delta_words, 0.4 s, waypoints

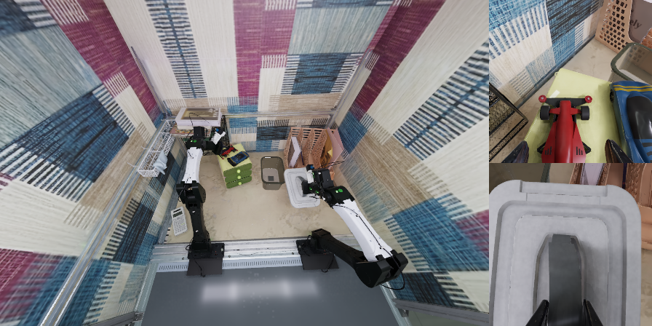R 330 698 405, -4 76 64, 100 -1 9, 24. L -145 624 650, 65 54 53, 64 -2 -77, 62. Camera 925, -2 78 63, 100 2 0

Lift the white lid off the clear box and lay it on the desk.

R right 62 down 100 near 27 tipnear 9 cw 3 tipright 1 close 7 L tipaway 0 close 1
